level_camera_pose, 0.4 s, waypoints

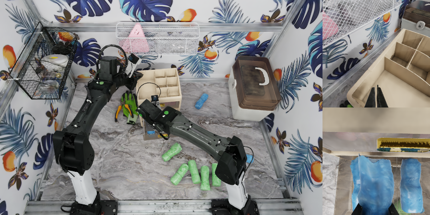R -15 766 437, -8 84 54, 99 0 14, 27. L -93 649 616, 64 44 63, 69 4 -72, 5. Camera 944, 1 83 56, 100 -1 0
R496691359492584554599500514027 L477662404564544563569504428005

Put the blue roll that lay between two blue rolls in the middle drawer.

R496690361495581558599499511021 L476669403563550560570499428005
